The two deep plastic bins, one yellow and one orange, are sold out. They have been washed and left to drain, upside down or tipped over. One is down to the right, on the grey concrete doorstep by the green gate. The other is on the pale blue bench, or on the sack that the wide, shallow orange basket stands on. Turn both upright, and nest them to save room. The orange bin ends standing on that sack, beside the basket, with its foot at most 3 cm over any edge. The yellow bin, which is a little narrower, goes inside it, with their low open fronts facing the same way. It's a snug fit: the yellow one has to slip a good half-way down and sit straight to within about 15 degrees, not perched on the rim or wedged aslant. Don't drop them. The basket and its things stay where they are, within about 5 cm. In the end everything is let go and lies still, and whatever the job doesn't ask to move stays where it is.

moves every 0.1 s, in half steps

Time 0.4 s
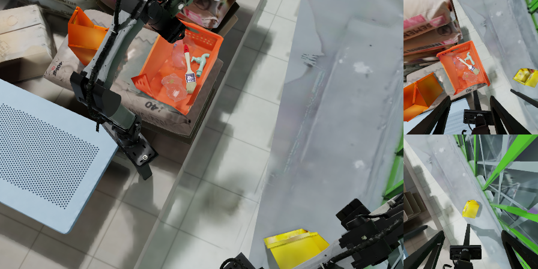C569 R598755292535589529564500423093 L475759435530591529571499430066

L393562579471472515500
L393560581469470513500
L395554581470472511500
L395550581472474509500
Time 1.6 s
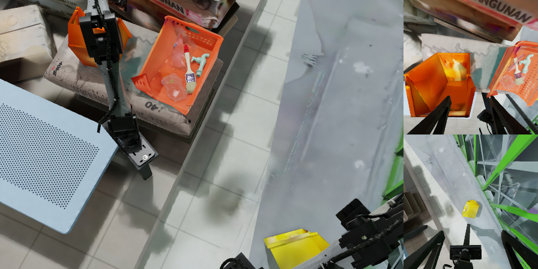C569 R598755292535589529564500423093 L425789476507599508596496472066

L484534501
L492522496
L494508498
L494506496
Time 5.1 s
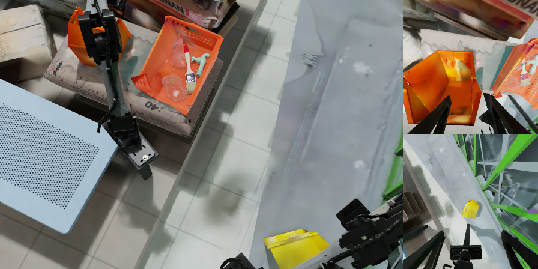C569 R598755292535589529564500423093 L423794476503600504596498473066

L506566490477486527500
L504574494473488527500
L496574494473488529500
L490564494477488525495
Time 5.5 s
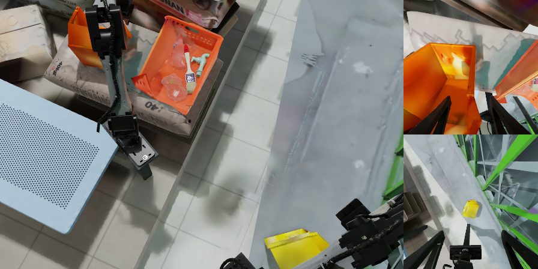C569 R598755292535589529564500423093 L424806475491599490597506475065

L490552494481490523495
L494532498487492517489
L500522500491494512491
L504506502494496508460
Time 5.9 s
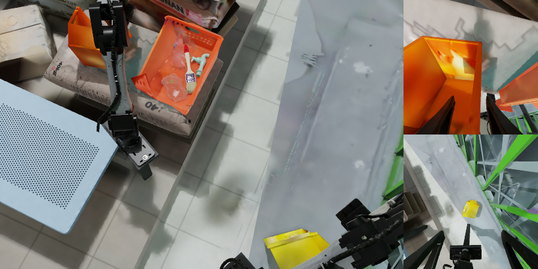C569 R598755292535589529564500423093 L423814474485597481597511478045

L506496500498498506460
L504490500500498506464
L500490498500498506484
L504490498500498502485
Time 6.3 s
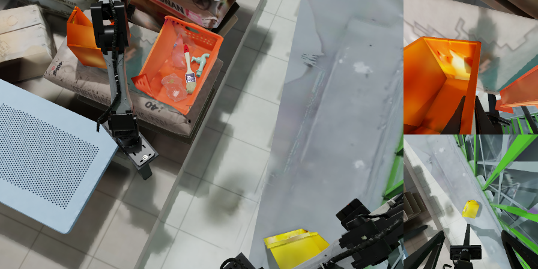C569 R598755292535589529564500423093 L423814475483597481596513477016

L506492498500498500485
L506492498500498500485
L506492498
L506492498
L506492498
L506492498
L504492498
L504492498
L502492498
L502492498
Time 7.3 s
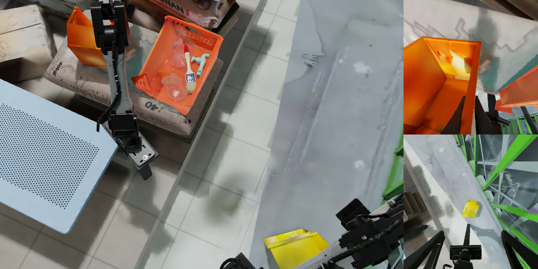C569 R598755292535589529564500423093 L423814475483597481597513478016

L502492498
L502492498
L502494498
L500494498
L500494498
L500494498
L500494496
L500494498
L498476502506500502490
L496456506514500501490
L495430518534502500490
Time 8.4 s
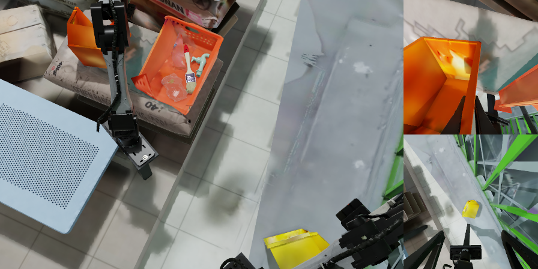C569 R598755292535589529564500423093 L423814475483597482597512478016

L495402528554502498490
L498384538574504495490
L494376546586504494490
L488390547592506494490
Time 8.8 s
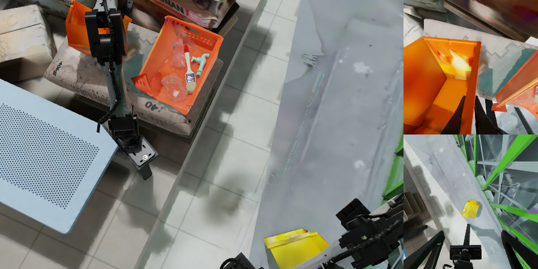C569 R598755292535589529564500423093 L425802475488599508598513482016

L488404547594506494490
L488414545596508494490
L488410551600508496490
L488404555606508497490
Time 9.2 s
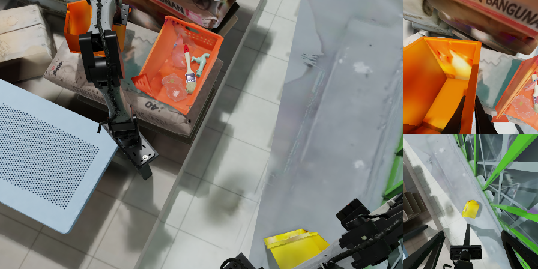C569 R598755292535589529564500423093 L424799471495592538599511487016

L489396559610508499490
L488392557614510501490
L488388555618510501490
L488390549618508503490
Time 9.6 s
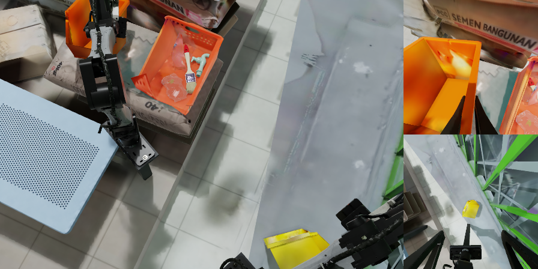C569 R598755292535589529564500423093 L424801469500575567599509491016

L488390543616508505490
L490394538612508507490
L489396533611508509490
L489412529601506510490
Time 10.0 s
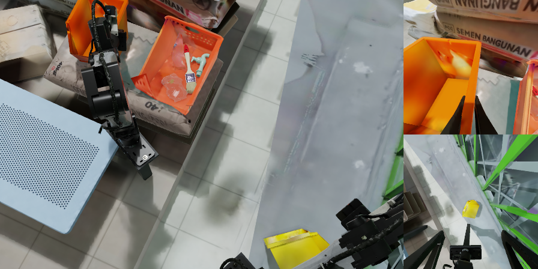C569 R598755292535589529564500423093 L423806467502555583600506494016

L491430522593504510490
L493460516574504509490
L494482508560504507490
L494484508548502506490
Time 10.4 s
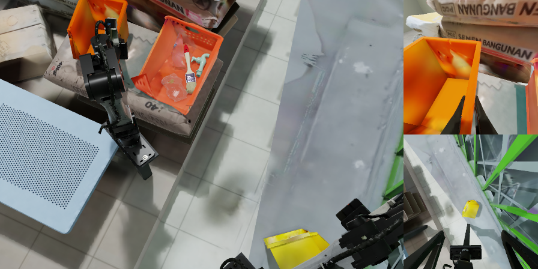C569 R598755292535589529564500423093 L423813467502540592600506495016

L496494504532502505490
L500500500518502501490
L502510494508502500490
L502506492
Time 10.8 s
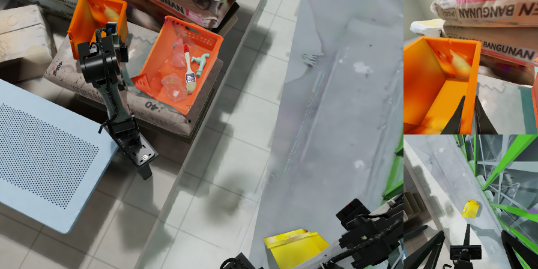C569 R598755292535589529564500423093 L422816467502534594600507495016

L502502492
L502502492
L504502492
L504502492
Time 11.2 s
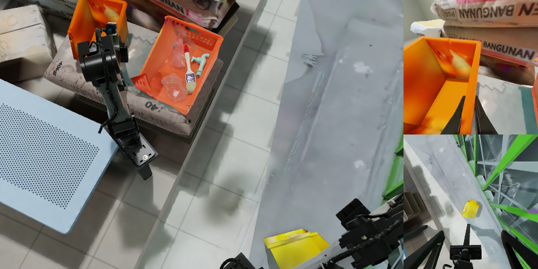C569 R598755292535589529564500423093 L422816467502533594600507495016

L504502492
L504502492
L504500492
L504500492
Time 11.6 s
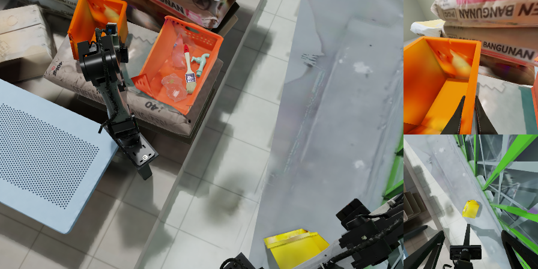C569 R598755292535589529564500423093 L422816467502533594600507495016

L504500494
L502500494
L502500494
L504500494
L504500496
L502500496
L502500496
L502500496
L502500496
L502500496
R508524508492500502462 L502500496500500498540
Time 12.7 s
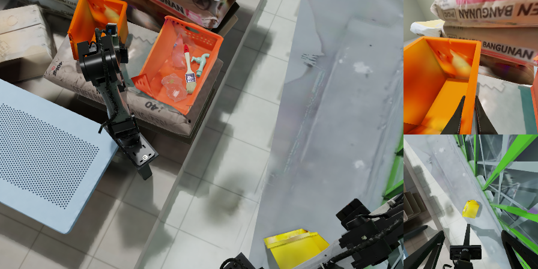C569 R598756292535589529564500423084 L422816466503533594600507495020

R517546515486498505462 L502500496500500498540
R517590527474496511480 L504504490496500496538
R516620539465492516500 L504502490492502498510
R506636542461488516500 L505494478486502497500
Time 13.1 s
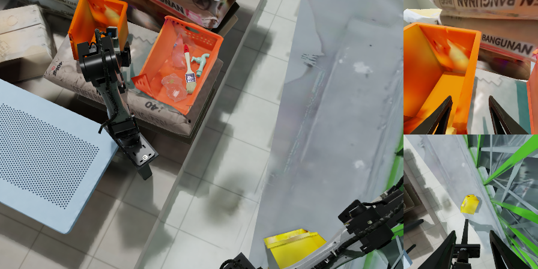C569 R599770297526595519568495427056 L424820464504540592600502494062

R502636540459488514500 L507478472484504497500
R493632532458488510500 L520428463492512502500
R489630531458486508500 L534396454498518508500
R481632525456484508500 L573392469511538518500
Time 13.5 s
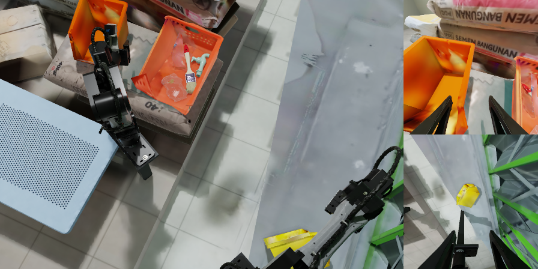C569 R596793304515599499576487437056 L426806458508538592599502490062

R477632521454484506500 L603410485519554525500
R473634515454484504500 L630454492515564525500
R470634511454482504500 L638470490515568525500
R470636507454482502500 L635466480521568525500
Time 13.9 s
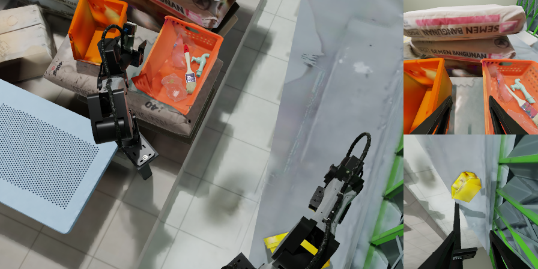C569 R590815308511597478584479450056 L445801455534537587591509460062

R470636505454482502500 L633460474527568525500
R466636502452480502500 L631460464529568523494
R464632496452478502500 L626466456529568521494
R459628488450474504500 L622470447529566521500
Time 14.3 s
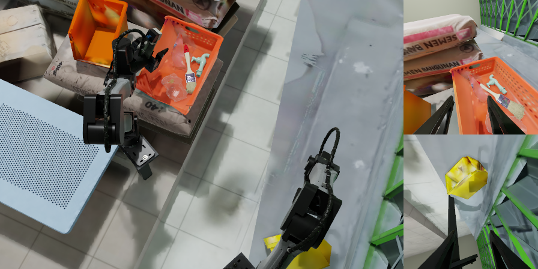C569 R583839309510589456590473467056 L466800449560535572571518432057

R459624488452472504500 L619472441531566519500
R459620488452472506500 L615474431533566517500
R459616486452470506500 L611476427533566515500
R459614484450468506500 L605480419533566515500
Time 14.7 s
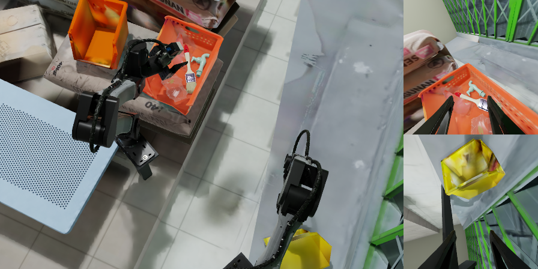C569 R575861310514578440595473487056 L484800437579534550542528414057

R459610482448466508500 L602484413531566513500
R461608478448464508500 L596488410531566513500
R461602470444462508500 L594488408531566511500
R460598458442460507500 L590488408530566509500
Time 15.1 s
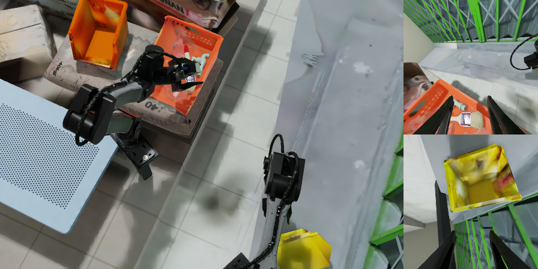C569 R569885312524568431596474508056 L499803421590538522508535407057

R460596452442458507500 L588484410532566507500
R465580441444462506500 L586490412530566507500
R471562435448466504500 L586494412530566509500
R479538439456474504500 L590498410528566507500
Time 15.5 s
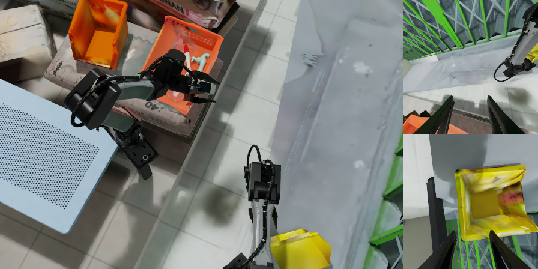C569 R562906309536558427593478528056 L512806405589544493473540412057

R486522447462478502500 L592500408526566507500
R494496456468484501500 L592504406526564505500
R500478462472490501500 L592504402526562503500
R502466464472492501500 L589508396524562499500
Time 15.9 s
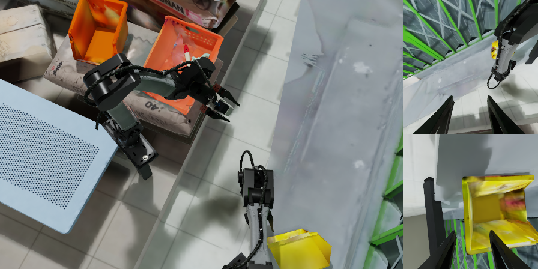C569 R561911307539556427592479534056 L526810388579551466442542430057

R504464464472494501500 L587512394524560499500
R504466464472494501500 L576514403522552497500
R504466466474494501500 L566510409520544495500
R504468466474494501500 L551504430516532493500
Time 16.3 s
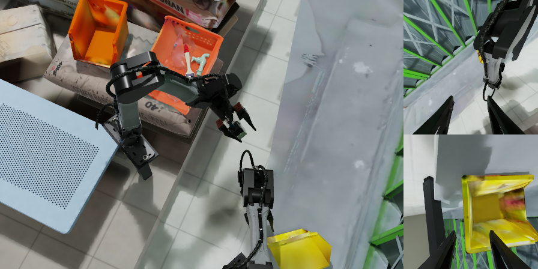C569 R561911307540555427592480534056 L536815371565556448424542451057

R502468464474494501500 L544500446514524493500
R502468464474494501500 L531492473512514491500
R502468464474494501500 L524488491510508490500
R502468464474494501500 L518484501510504490500
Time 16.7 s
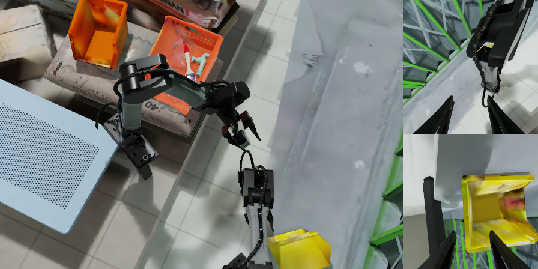C569 R561911307540555427592480535056 L539817366561557444420542457057

R502468464474494501500 L518484499508504490500
R502470466476494501500 L518484501508504490500
R501476470480496501500 L518484501508504490500
R501482476484498501500 L518484501508504490500
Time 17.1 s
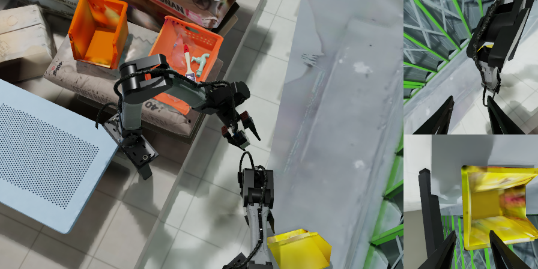C569 R561909304541551424591482537056 L539817366560557444420542457057

R499486484488498501500 L518482501508504490500
R499486486490498500500 L518482501508504490500
R499488488490500500500 L516484499508504492500
R499488488490500500500 L512488499506502494500
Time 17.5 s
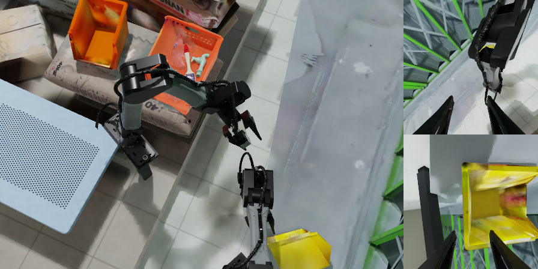C569 R561908304541550424591483538056 L540816366561557445421544458057

R498488490492500500500 L510490500506502494500
R498488490492500500500 L510490502506502494500
R498488490492500500500 L510490502506502494500
R500488490492500500500 L510490500506502494500
R500488490492500500500 L510490500506502494500
R498488490492500500500 L510490500506502494500
R498488490492500500500 L510490502506502494500
R498488490492500500500 L510490500506502494500
R500488490492500500500 L510490500506502494500
R501496482492496500500 L510490500506502494500
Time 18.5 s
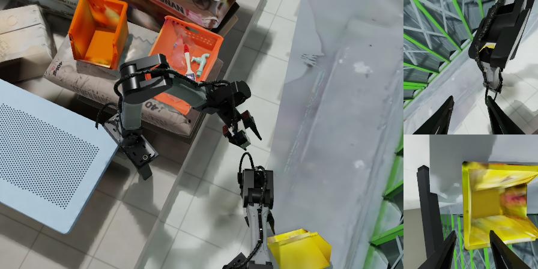C569 R561908303541549423591483538056 L540816366561557445421545458057

R503504476494494500500 L510490502506502494500
R512516459494494500500 L510490502506500494500
R520528455496494500500 L510490502504500494500
R524532457 L510490502504500496500
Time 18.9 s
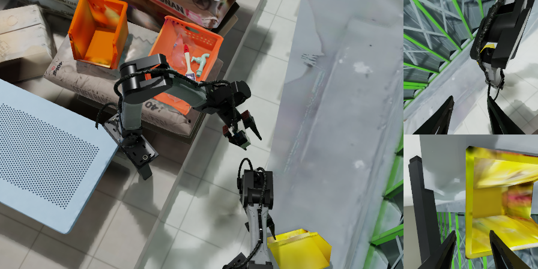C569 R562909297544546423589485542056 L540816366561557445421545459057

R524532459 L510490502504500496500
R520522465500502500500 L510490502504500494500
R517518473500502500500 L510490502504500494500
R511512485500502500460 L510490500504502496500
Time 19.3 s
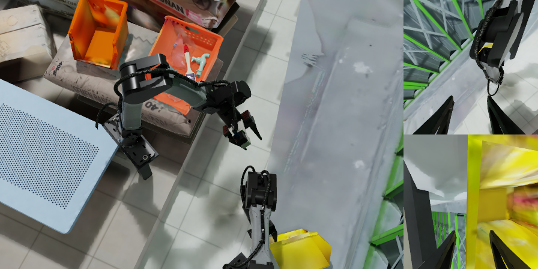C569 R565912292544544422590486542047 L540816366561557445421545459057

R508508492502500500460 L510490502504502496500
R504506496502500500462 L510490502504500496500
R504504498502502500483 L508492500
R502506502502502502491 L506494500
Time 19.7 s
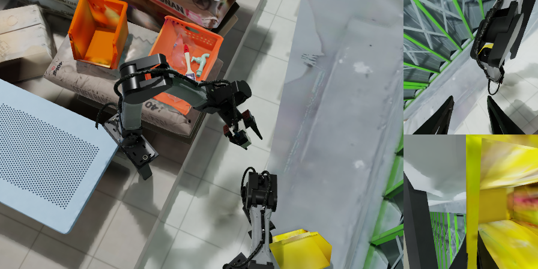C569 R565912291545544422589485543010 L540816366561557445421546459057

R500506500502502502491 L506492500
R500504498502502502491 L506492500
R500504498 L506492500
R500506500 L506492500
R500506502 L506492500
R500506502 L506492498
R500506500 L506492498
R500506502 L504492500
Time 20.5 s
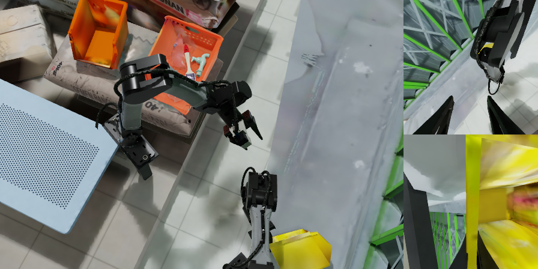C569 R565912291545544422589485543010 L540816366561557446421546459057

R500506502 L504492500
R500506500 L504492500
R500506500 L504492502
R500506502 L504492500
R500506502 L504492500
R500506502 L504492500
R500506500 L504492500
R502478500 L504492500
R504450500500502498491 L504492500
R495414514506496494491 L504492500
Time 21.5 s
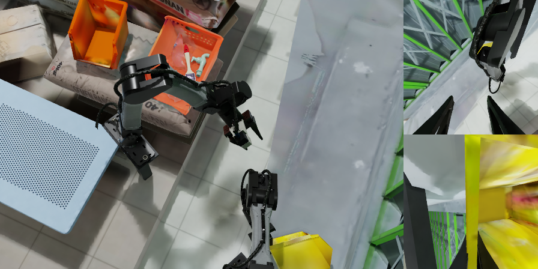C569 R565909288545544422589486543009 L540816366561557446421546459057

R484384539511492487491 L504492502
R467384568525482481491 L504494502
R448400588537474476491 L502494502
R436416585541468476491 L502496500
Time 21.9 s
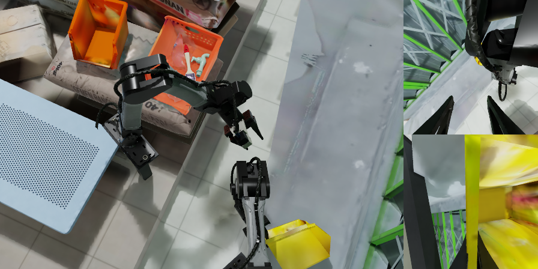C569 R559894296556548433582477553009 L541816366562557446421546459057

R431416569539470476491 L500496500
R436406557535472476491
R440398557535472474491 L500496500
R441390561537472474491 L500496500
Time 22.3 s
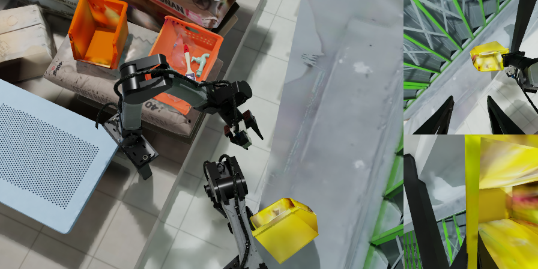C569 R547884304571553453569463562009 L541816366562557446421546459057

R441384565537470474491 L500496500
R445376563537466472491 L500496500
R447368558535466470491
R453366558537462468491
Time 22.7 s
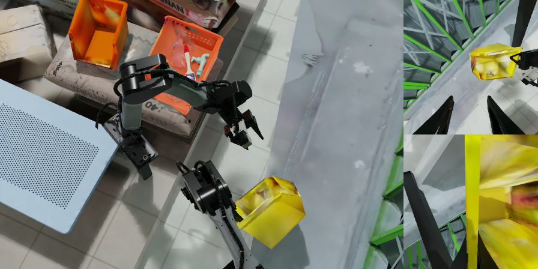C569 R535871312580555477555447565009 L541815366562557446422547459057

R455368562539460468491
R453372568543458472491
R451374572545458474491
R453386566543462478491
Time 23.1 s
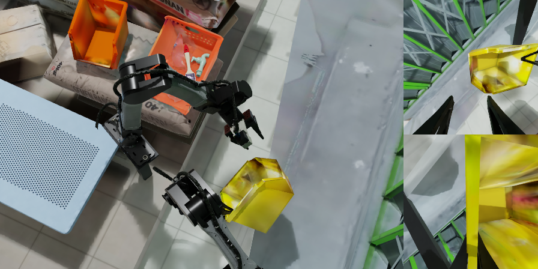C569 R525859319587550503537432563009 L541815366562557446422547459057

R457396562539466482491
R464416552532474489491
R472428543528480493491
R482438535522486493491
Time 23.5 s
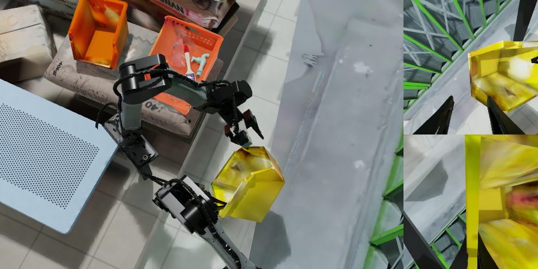C569 R520853323587547517529425560009 L541815366562557446422547459057

R489446531518490493491
R495450528516492493491
R497452528516494493491
R495452526516494493491
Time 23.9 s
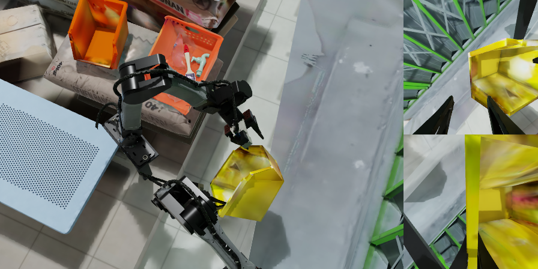C569 R519853323587546518528424559009 L541815366562557446422547459057

R495452526514494493491
R497452526514492493491
R497454526514492493491
R497454526514492493491
R497454526514492493491
R497454526514492493491
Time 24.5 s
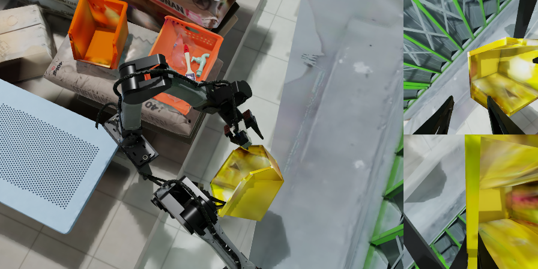C569 R519852323587546518528424559009 L541815366562557446422547459057

R497454526514492493491
R497458524512494495491
R499468518510494496491
R499484512506496496491
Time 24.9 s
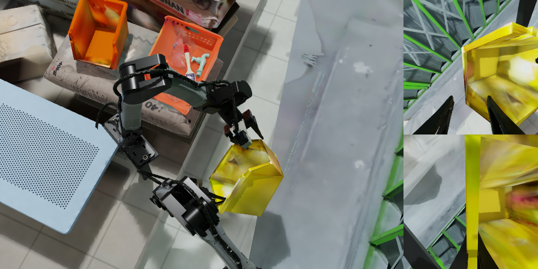C569 R518847326587544522525421556009 L541815366562557446422547459057

R502494506
R500498504
hold
hold
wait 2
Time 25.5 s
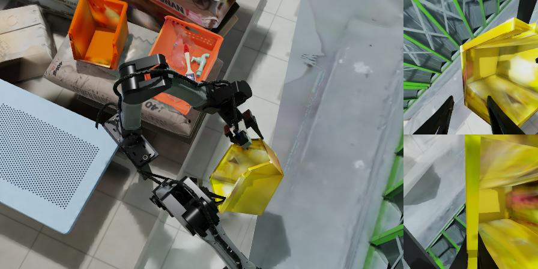C569 R518847326587543523525420555009 L541815366562557446422547459057

hold
hold
hold
hold
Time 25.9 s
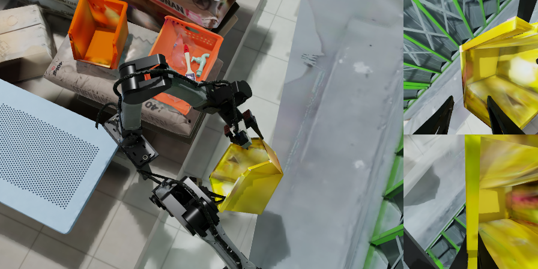C569 R518846327587543524524420555009 L541815366562557446422547459057

hold
R502502498 L518496503498498494500
L534492504496494490500
L552500496493492488500
L561514487490490490500
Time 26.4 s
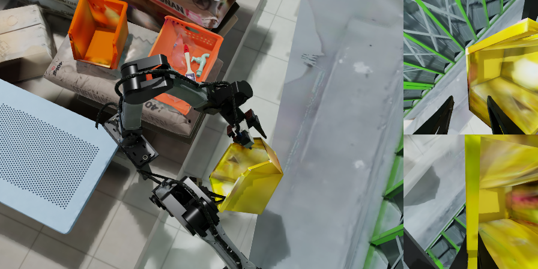C569 R518846327587543524524420555009 L544815366565553446424550458057

R502502498 L563528479492492496500
L561530475494492496500
L557524477496494496500
L549524480496496498500
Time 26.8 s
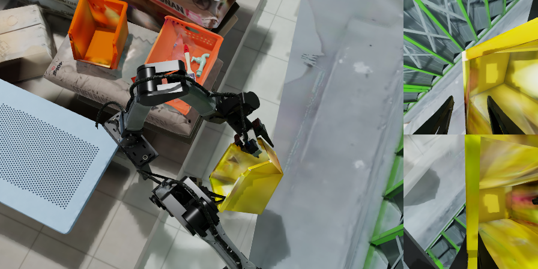C569 R518846327587543524524420555009 L550820360566552446425549456057

L539520486
L534518490498498500500
L524512495498498500460
L520508499498498502460
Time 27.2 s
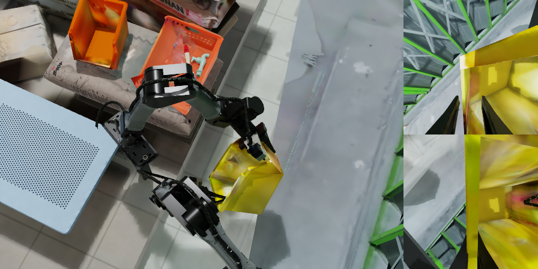C569 R518846327587543524524420555009 L553822358566552445425550457028

L514506501498498502462
L514506501498496502482
L510510502498498502495
L510510502
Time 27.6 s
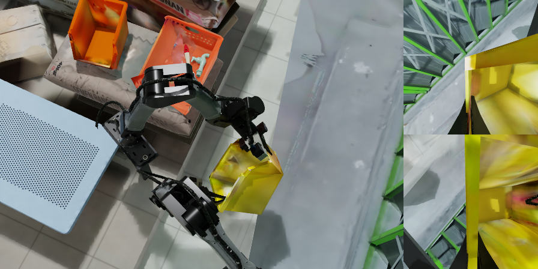C569 R518846327587542524524420555009 L554822358566552445425548455005

L510510502
L510510502
L510510502
L510510502
L510510502
L508508504
L506504506
